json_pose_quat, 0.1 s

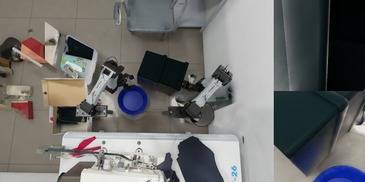R -263 -50 509, -29 74 -60, 93 37 1, 84. L -256 398 414, -33 -56 -76, 24 73 -64, 59. Camera 18 -6 1705, -16 0 -99, -2 100 0
{"right": {"position": [-0.263, -0.050, 0.509], "rotation": [0.366, -0.499, -0.744, -0.253], "gripper": 0.084}, "left": {"position": [-0.256, 0.398, 0.414], "rotation": [0.119, -0.174, -0.922, 0.325], "gripper": 0.059}}

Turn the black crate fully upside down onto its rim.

{"right": {"rotation": [0.367, -0.499, -0.743, -0.253], "gripper": 0.085}, "left": {"position": [-0.254, 0.390, 0.420], "rotation": [0.128, -0.177, -0.911, 0.350], "gripper": 0.060}}
